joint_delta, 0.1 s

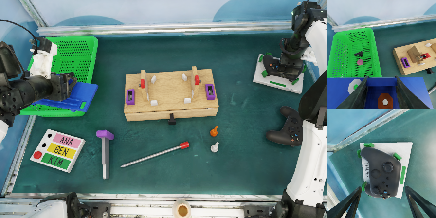R joints -9 142 135 -71 10 99, 519 -419 85, 19 -21 -96, -92 30 -25, 90. L joints 9 69 65 -40 15 14, 343 317 246, 73 -14 -67, -19 -98 0, 52. Camera 2 6 708, 47 5 -88, 2 -100 -5

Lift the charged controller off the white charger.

R498503462552499493501 L500500500500500500494
